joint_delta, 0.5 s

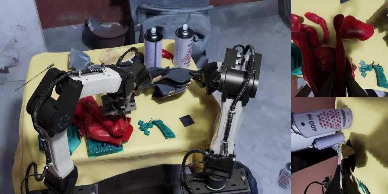R joints -22 103 41 20 -58 63, 395 -235 92, 68 64 -35, -37 -11 -92, 5. L joints -45 94 61 -47 -20 -53, 265 49 82, 35 13 -93, 18 -98 -7, 24. Camera -576 51 1125, 65 -8 -76, -12 -99 0

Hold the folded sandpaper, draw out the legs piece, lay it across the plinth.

R500500500500500500499 L500498498495498501496
